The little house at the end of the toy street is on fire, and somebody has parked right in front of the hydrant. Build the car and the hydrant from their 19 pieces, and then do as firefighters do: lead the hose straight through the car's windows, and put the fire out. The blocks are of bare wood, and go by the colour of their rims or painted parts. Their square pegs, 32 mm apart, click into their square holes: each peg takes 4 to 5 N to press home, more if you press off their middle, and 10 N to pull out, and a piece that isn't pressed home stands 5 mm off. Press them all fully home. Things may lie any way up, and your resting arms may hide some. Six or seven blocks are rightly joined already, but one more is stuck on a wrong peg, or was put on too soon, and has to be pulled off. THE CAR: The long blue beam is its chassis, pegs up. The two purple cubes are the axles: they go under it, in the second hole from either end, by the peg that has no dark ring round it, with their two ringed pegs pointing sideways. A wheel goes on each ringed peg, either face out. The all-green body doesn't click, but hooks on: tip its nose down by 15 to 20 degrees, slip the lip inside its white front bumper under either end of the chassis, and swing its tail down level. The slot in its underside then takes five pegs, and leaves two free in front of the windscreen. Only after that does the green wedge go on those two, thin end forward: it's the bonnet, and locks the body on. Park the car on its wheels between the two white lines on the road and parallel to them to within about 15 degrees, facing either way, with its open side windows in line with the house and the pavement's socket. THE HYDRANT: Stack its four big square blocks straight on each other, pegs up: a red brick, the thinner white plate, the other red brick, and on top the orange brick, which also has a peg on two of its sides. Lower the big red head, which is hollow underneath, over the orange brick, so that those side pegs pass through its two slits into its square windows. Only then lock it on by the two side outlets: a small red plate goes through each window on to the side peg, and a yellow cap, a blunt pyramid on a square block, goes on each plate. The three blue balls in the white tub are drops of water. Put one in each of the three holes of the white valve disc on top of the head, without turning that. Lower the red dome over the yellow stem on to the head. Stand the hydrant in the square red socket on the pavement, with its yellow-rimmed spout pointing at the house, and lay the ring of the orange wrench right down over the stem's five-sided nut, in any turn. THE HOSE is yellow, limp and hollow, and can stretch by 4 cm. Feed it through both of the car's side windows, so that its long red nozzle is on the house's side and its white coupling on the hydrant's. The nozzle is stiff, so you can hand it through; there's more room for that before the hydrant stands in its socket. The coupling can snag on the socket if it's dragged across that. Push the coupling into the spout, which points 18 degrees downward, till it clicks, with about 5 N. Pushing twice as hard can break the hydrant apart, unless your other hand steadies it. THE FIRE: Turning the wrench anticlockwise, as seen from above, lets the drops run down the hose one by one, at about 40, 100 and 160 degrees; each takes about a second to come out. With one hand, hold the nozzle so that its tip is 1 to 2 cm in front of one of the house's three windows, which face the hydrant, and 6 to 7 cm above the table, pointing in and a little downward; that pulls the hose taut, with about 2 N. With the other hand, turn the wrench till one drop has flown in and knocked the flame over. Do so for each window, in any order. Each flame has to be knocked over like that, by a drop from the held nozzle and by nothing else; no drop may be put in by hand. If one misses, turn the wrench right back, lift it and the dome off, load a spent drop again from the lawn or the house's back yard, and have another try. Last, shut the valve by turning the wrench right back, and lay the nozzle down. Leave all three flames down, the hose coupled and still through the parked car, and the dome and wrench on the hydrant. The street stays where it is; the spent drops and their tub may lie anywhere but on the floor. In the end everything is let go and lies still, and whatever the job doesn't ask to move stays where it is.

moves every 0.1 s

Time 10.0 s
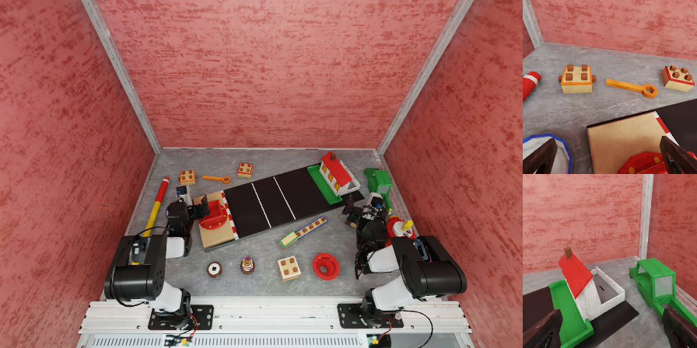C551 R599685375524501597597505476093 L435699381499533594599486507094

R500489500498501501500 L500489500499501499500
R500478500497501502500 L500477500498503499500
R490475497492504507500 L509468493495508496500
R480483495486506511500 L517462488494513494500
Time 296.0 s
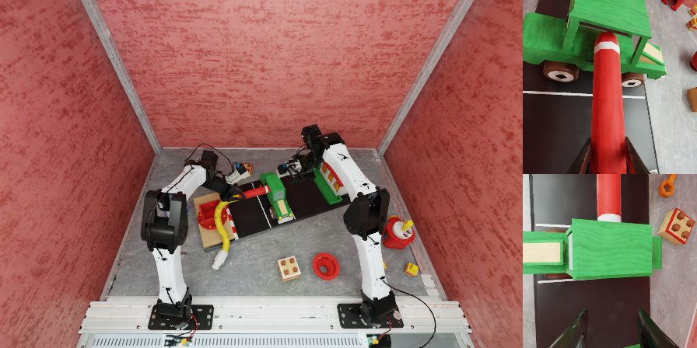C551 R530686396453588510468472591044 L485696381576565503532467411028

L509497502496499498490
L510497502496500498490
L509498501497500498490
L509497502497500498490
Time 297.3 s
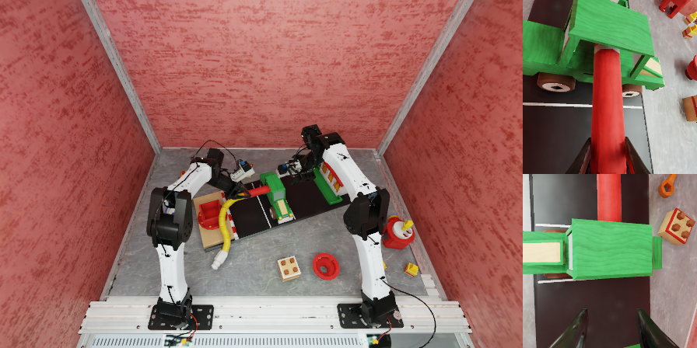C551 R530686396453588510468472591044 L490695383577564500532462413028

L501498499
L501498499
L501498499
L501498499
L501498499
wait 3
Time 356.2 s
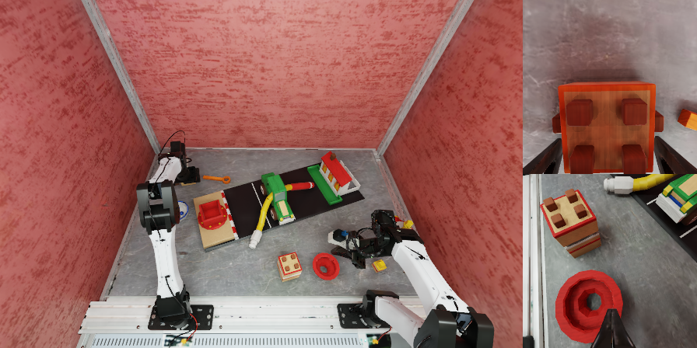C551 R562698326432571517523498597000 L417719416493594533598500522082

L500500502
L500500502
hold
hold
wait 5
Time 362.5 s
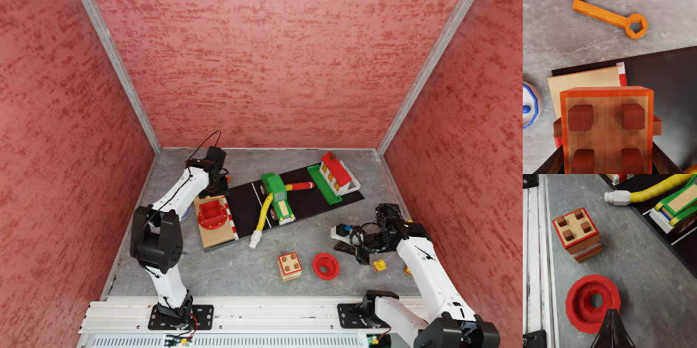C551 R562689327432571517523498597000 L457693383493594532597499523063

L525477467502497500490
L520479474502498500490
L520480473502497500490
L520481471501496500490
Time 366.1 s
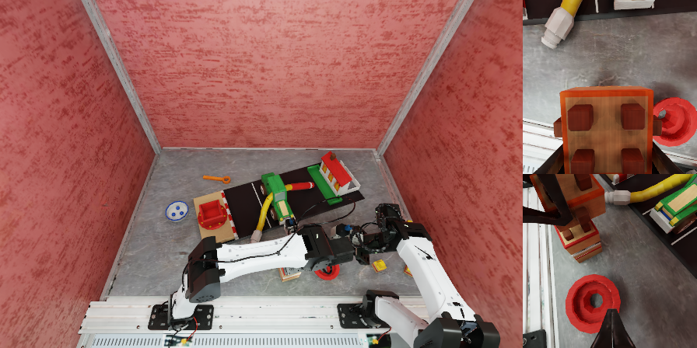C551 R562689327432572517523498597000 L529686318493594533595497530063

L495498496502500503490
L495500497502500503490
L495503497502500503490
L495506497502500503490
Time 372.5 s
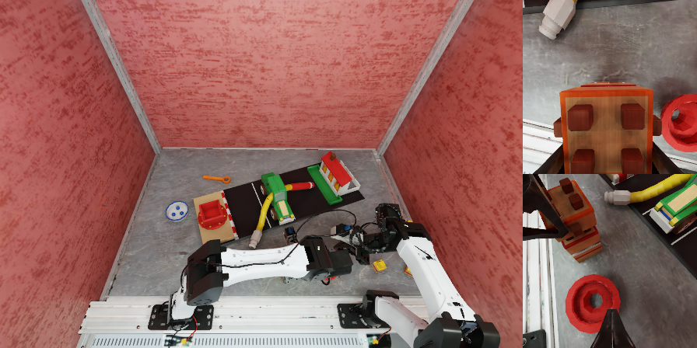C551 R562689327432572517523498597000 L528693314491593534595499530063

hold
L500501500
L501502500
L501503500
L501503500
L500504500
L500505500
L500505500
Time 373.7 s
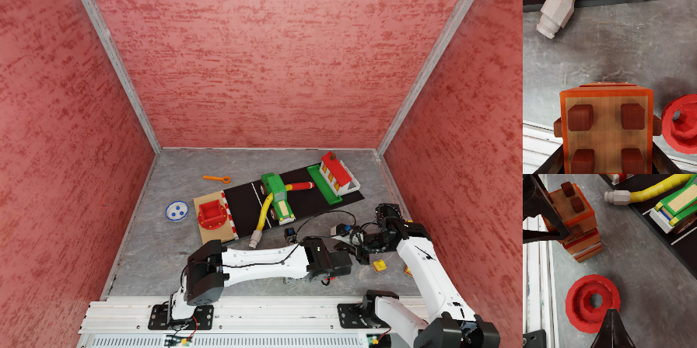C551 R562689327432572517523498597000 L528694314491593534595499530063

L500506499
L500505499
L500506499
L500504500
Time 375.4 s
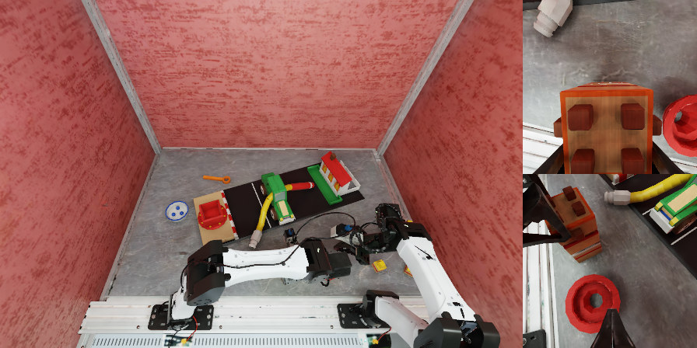C551 R562689327432572517523498597000 L528695314491593535596498530063

L500501500500500500516
hold
hold
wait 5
L500488495499499500500
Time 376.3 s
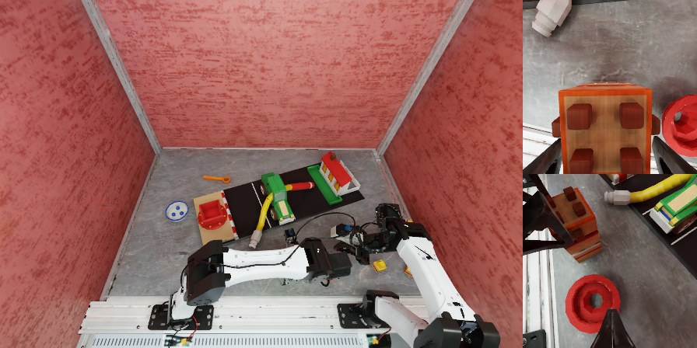C551 R562689327432572517523498597000 L528696314491593535595498530080

L501475490498498500500
L496462489495495498500
L491456488492492496500
L486471489491492499500
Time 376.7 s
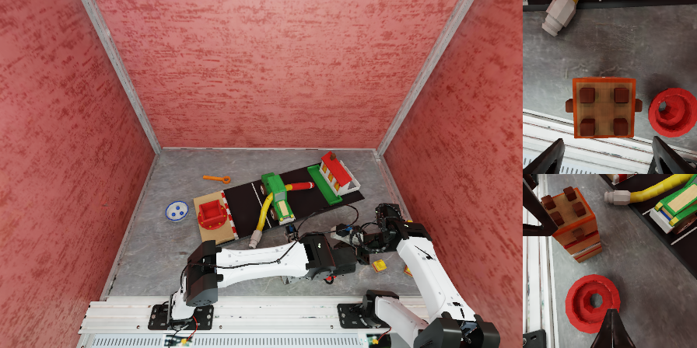C551 R562689327432572517523498597000 L529685312494594532594495533080

R495499499496499498500 L474483498490492498500
R491499498492499496500 L465492508490491497500
R488498497489500495500 L457497516490490496500
R487499496487502492500 L461498517490491494473
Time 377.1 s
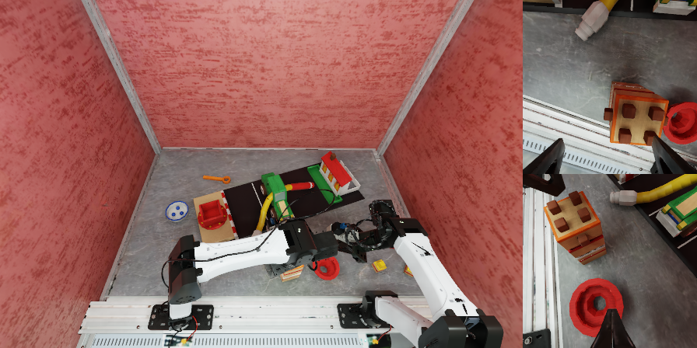C551 R559688326433574512519501598000 L518682315492596525591497542080

R487500495485504490500 L467500516490492493473
R487500495484505489500 L470503516489494492485
R488500495484507488500 L471504516489494492500
R488501495484507487500 L471503516489495492500
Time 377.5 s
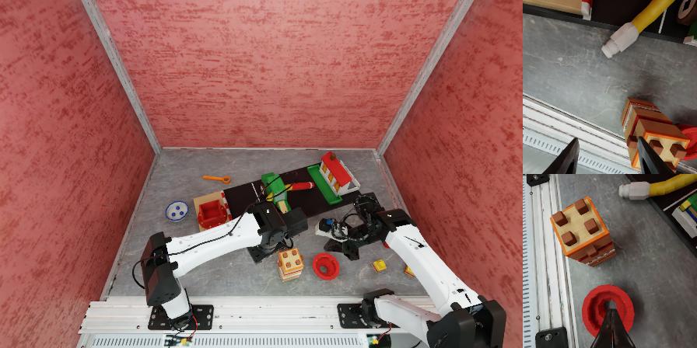C551 R553687325442581501519512597000 L502682323495599515584496554053

R488500494485507486500 L471501516490495492500
R487501495486508484500 L471501516490495492500
R487501494488508483500 L470502516490496492500
R487501494489509482500 L470502516490496491500
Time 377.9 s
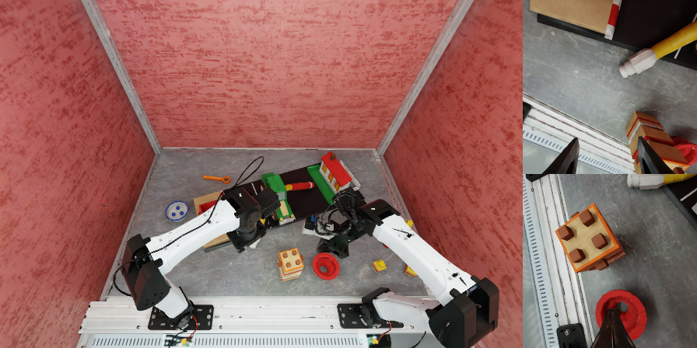C551 R546686323453588492522520595000 L490683330500600506578496563053

R495501497492508487500 L483501509493499493500
R494501497494509486500 L483501510493499493500
R491501496495508484500 L480501511492499493500
R487499495495507483500 L473502515491496493500
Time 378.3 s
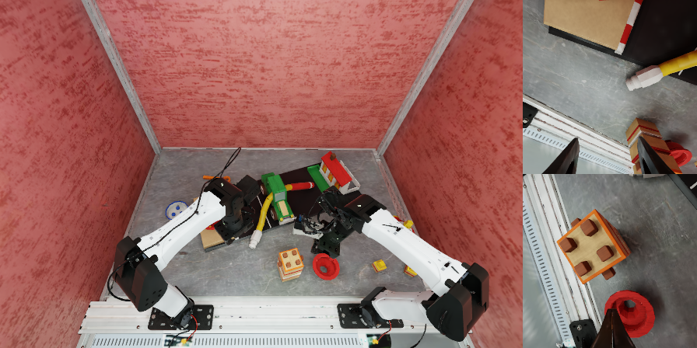C551 R543685322463592490528522593000 L483683334504600501574496567053

R484499496497509481500 L469501515491496493500
R484499496499511478500 L469501513490497492500
R488500496500510481500 L477501509491499493500
R489500498502511482500 L480501509491499493500
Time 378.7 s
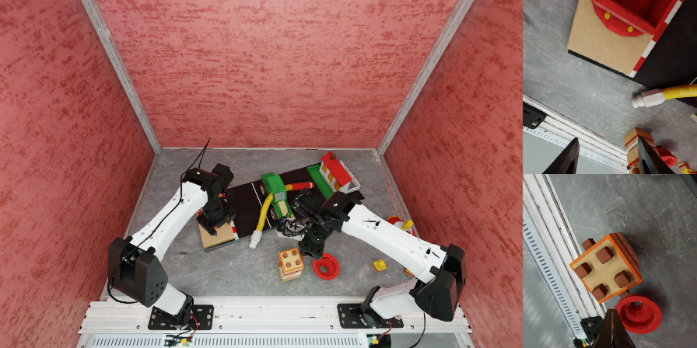C551 R534684319480597489535517592000 L468683340510599495567497575053

R492501499504511483500 L484501509491500494500
R492500500505510484500 L487500510493499494500
R492500499505508486500 L487500510494499494500
R496501500505508488500 L491499508495499494500
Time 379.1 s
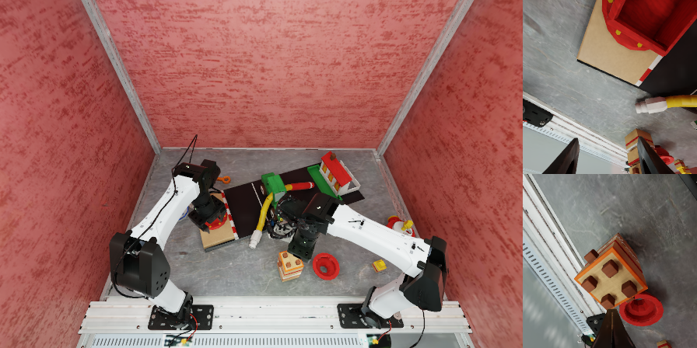C551 R529683318490599494541510591000 L463684343513599490564499577053

R498501501505507490500 L493499508495499495500
R499501501505506491500 L495499508495500495500
R501501502504505493500 L499499505496500496500
R501503502504504494500 L499499505496500496500
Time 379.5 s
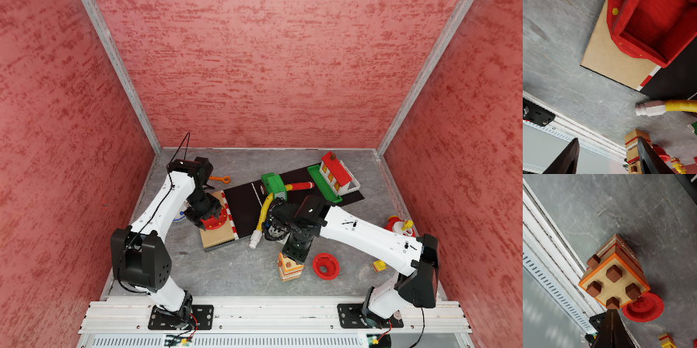C551 R527683318496600498545504589000 L459684345515598487563500578053

R501505502503504495500 L499499504496499496500
R500506501503503495500 L497499506496499496500
R499507502503502495500 L496500506496499496500
R499506502503502496500 L498500505497499496500
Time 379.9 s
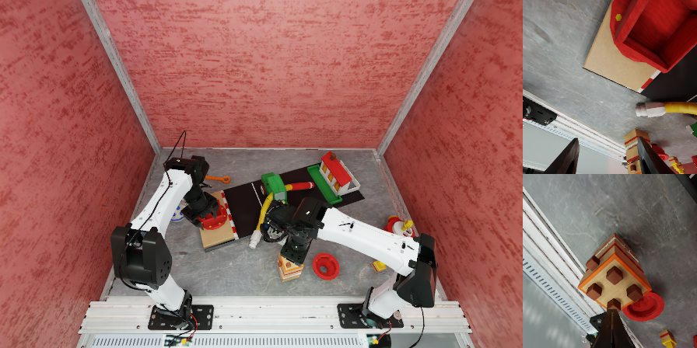C551 R527684317498600499547501588000 L457684346516598486562501578053

R500505503502502497500 L501499504498500496500
R500503503502502498500 L504499503498500497500
R500503503502501498500 L505499503498500497500
R500503503 L504499503498500497500
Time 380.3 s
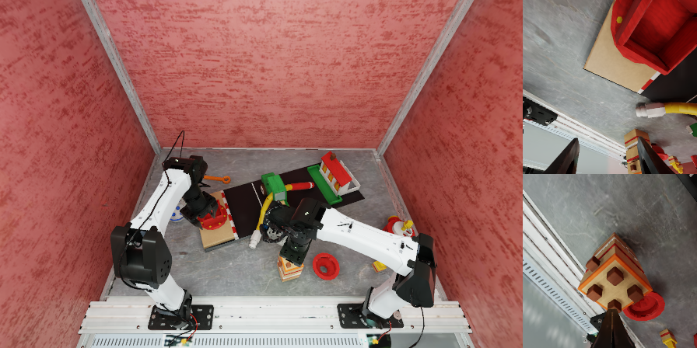C551 R527684317499600500547501588000 L456684346517598486562501578053

R500503503 L504499503498500497500
R500503503 L504500503498500497500
R500503503 L505500503498500497500
R500503503 L505500503498499497500
R500502502 L504500503498499497500
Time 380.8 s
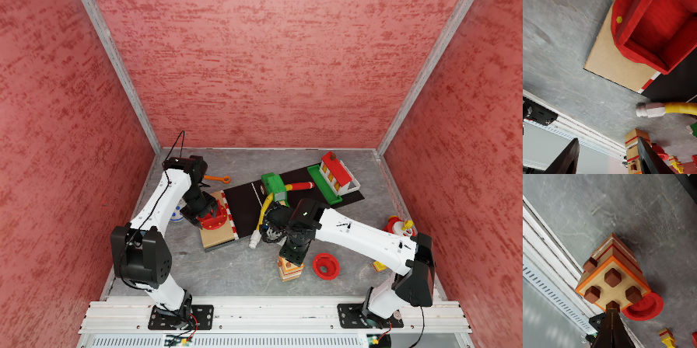C551 R527685318501600501548499588000 L456684346517598486562501578053

L504500503498499497500
L504500503498500497500
L504500503498500497500
L504500503498499497500
L504499503498499497500
L504500503498499497500
L504500503498499497500
L504500503498499497500
L504500503498499497500
L504500503498499497500
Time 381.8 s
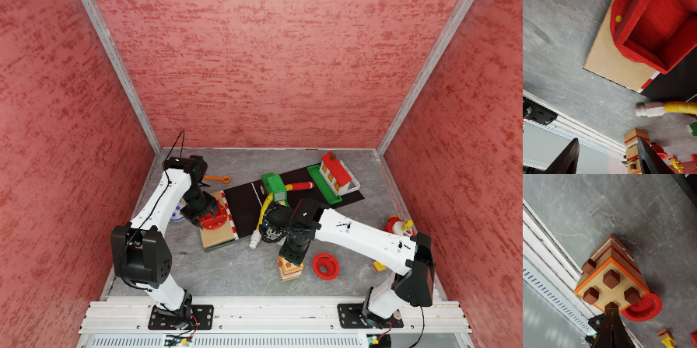C551 R527685318501600502548498588000 L456684346518597485562501578053

L504500503498499498500
L503499501
hold
hold
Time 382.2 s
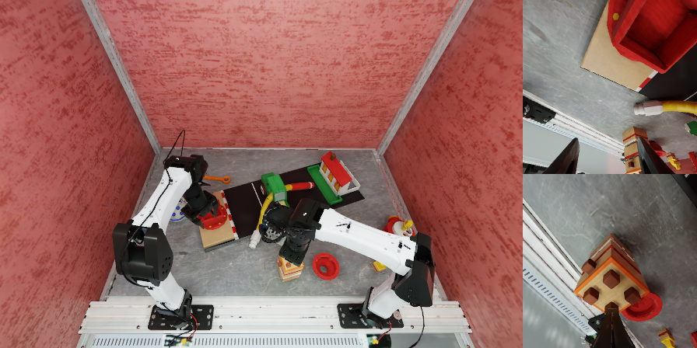C551 R527685318501600502548498588000 L457684347519597484562501579053

hold
hold
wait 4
R500505500
R500510499
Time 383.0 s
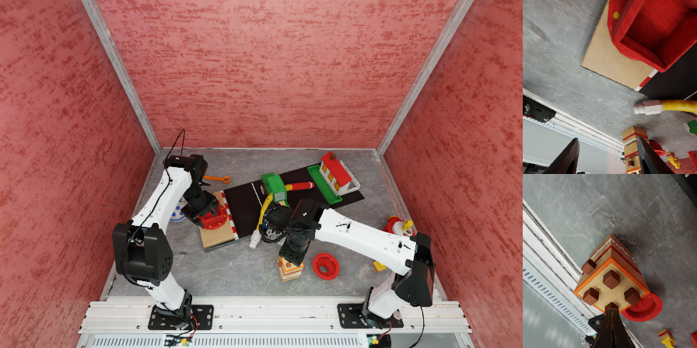C551 R527685318501600502548498588000 L457683347519597484562501579053

R500513499
R500512500
R498509501
R498507502
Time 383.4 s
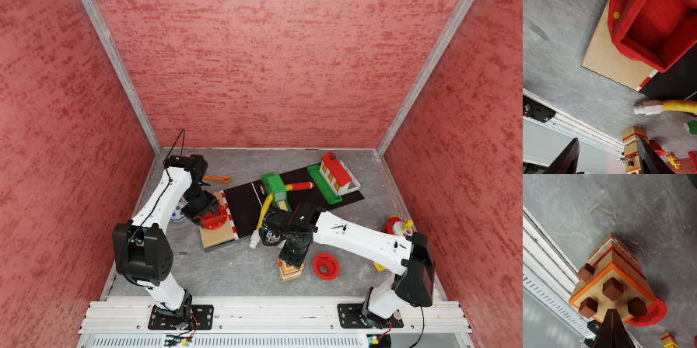C551 R527690318502600501548498588000 L457683347519597484562501579053

R498506502
R499506501
R499509501
R499512501
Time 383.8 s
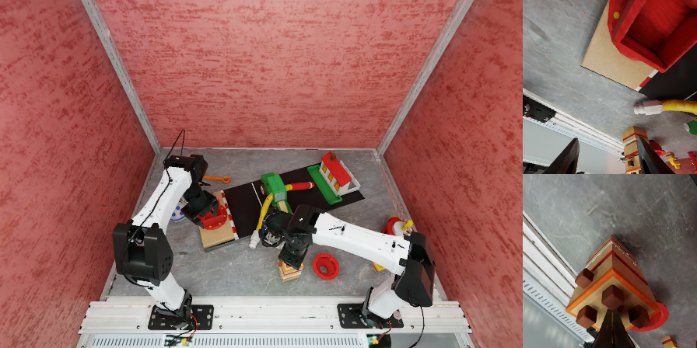C551 R527691318502600501548498588000 L457683347519597484562501579053

R502515499499500498500
R505519498498500496500
R507524497497500494500
R508528496496500492500
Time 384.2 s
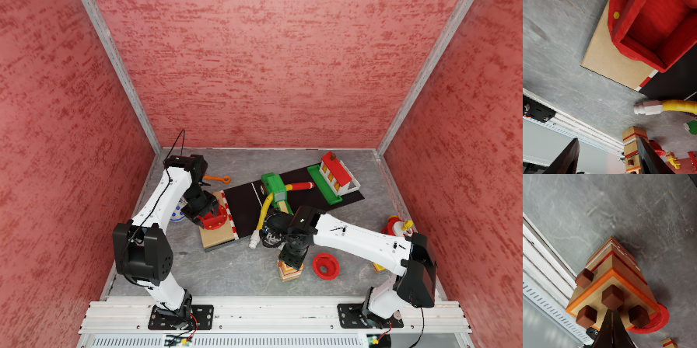C551 R527692318501600502548498588000 L457683347519597484562501579053

R510530495495500491500
R512532494494500490500
R513532493494500489500
R514534493493500488500
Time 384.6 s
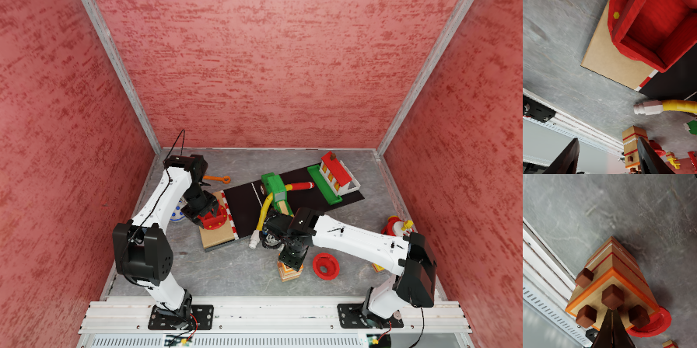C551 R527694318501600502548498588000 L457683347519597484562501579053

R513533493493501488500
R514535492493500487500
R515534492493500488500
R515533492493501488500
R515532492493501488500
R514532492493500488500
R514532492493500488500
R514532492493500488500
R511523494495500491500
R507513497497500494500
R504507498498500497500
R501502500499501498500
R500502500
hold
R500502500
R500502500
R500502500
R500502500
R500502500
R500502500
R500502500
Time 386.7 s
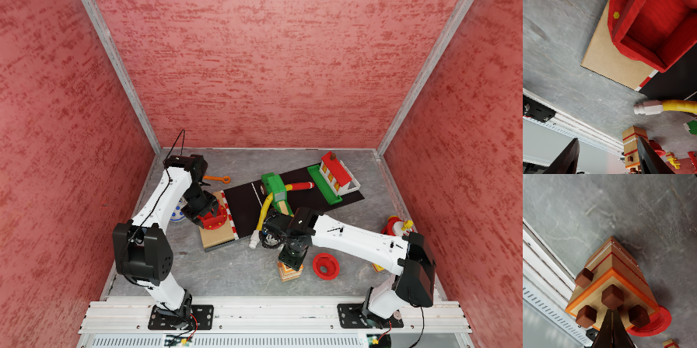C551 R527694318502600502548498588000 L457683347519597484562501579053

R500502500
R500502500
R500502500
R501489500
R501477500500501500500
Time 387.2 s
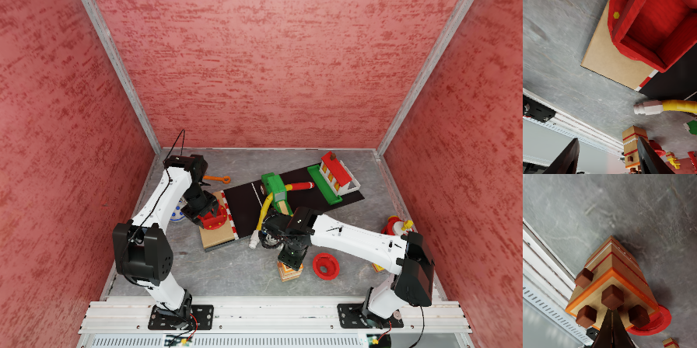C551 R527693318503600501548498587000 L457683347519597484562501579053

R514470500500505500500
R528467500500509501500
R532475498500509500500
R540480499500511501500
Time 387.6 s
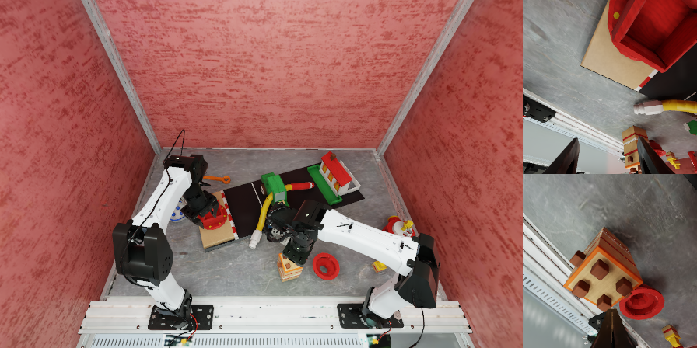C551 R531687319502600501554498584000 L457683347519597484562501579053

R545487497500511501500
R550493497499511500500
R551494497500511500540
R549494498500511501540
